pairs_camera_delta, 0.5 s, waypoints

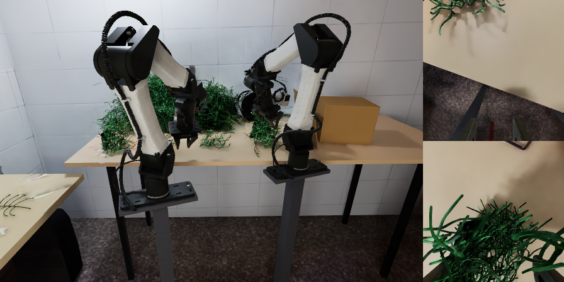R 243 -78 1020, 28 73 62, 48 46 -75, 76. L -103 16 868, -15 75 65, 94 -10 33, 36. Camera 471, -1 -93 -38

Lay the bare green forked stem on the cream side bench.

R: position x=+23 y=-58 z=-14 rotation rx=+0.3 ry=-0.8 rz=+0.1 grip=-16 | L: position x=+144 y=-34 z=+49 rotation rx=+4.1 ry=+10.4 rz=+3.5 grip=+7
